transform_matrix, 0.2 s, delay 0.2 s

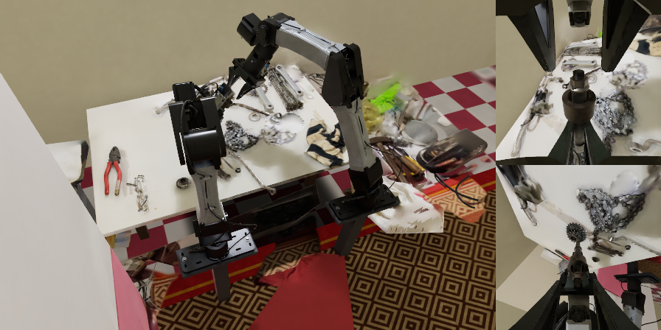R 403 35 202, 7 58 -81, -83 -41 -36, 45. L 407 86 138, 56 -69 -46, -83 -42 -37, 15. Camera -441 303 856, 62 -23 -75, -35 -94 0
right matrix: 0.548 -0.834 0.070 0.403 -0.704 -0.415 0.576 0.035 -0.451 -0.365 -0.814 0.202; gripper: 0.045
left matrix: -0.065 -0.827 0.558 0.407 -0.586 -0.421 -0.693 0.086 0.808 -0.371 -0.457 0.138; gripper: 0.015

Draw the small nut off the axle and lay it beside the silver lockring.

right matrix: 0.549 -0.832 0.071 0.404 -0.704 -0.415 0.576 0.041 -0.450 -0.367 -0.814 0.197; gripper: 0.044
left matrix: -0.067 -0.826 0.559 0.407 -0.586 -0.421 -0.692 0.086 0.808 -0.374 -0.455 0.138; gripper: 0.000
